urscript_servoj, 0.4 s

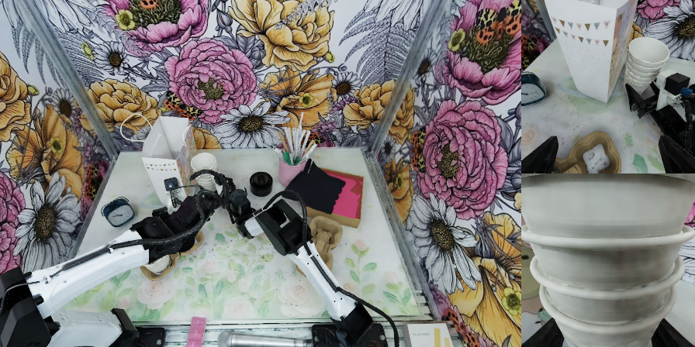R joints 38 155 93 63 -4 0, 519 121 65, 74 67 4, 67 -74 0, 76. L joints -46 75 57 -33 -51 -45, 314 163 221, 83 24 -50, 29 -96 1, 94. Camera -135 -59 896, 64 -1 -77, -2 -100 0
servoj([0.6673, 2.7007, 1.6277, 1.1066, -0.0674, 0.0007]) # right
rq_move(50) # right
servoj([-0.8090, 1.3153, 0.9898, -0.5753, -0.8823, -0.7879]) # left
rq_move(1) # left

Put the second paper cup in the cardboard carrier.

rq_move(55) # right
servoj([-0.8257, 1.6109, 1.3428, -0.7690, -0.9640, -0.9864]) # left
rq_move(0) # left
